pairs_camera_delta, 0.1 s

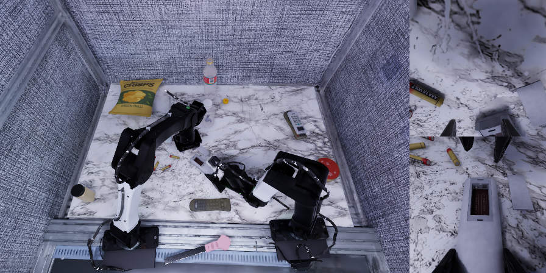R 27 148 920, -65 -22 73, 65 -66 38, 44. L -70 57 939, -2 56 83, 94 -28 21, 40. Camera 882, -3 -51 -86

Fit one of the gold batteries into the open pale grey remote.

R: position x=+0 y=+0 z=+0 grip=-24 | L: position x=-44 y=-7 z=-13 rotation rx=+0.8 ry=+12.4 rz=+22.5 grip=-15
